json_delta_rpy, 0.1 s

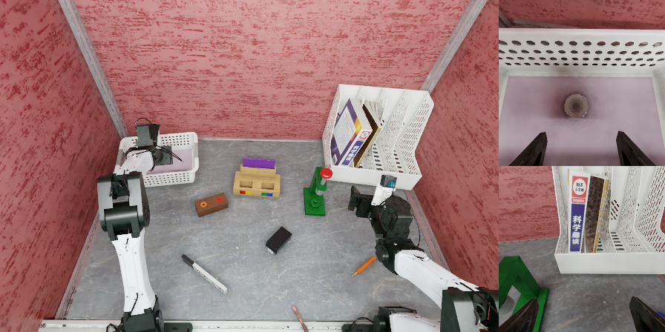R 375 -316 168, 96 -7 -27, -9 -100 -4, 93. L 595 399 64, 65 10 -76, 15 -99 1, 68. Camera -128 71 884, 64 -2 -77, 0 -100 2

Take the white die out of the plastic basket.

{"left": {"grip": 0.72}}
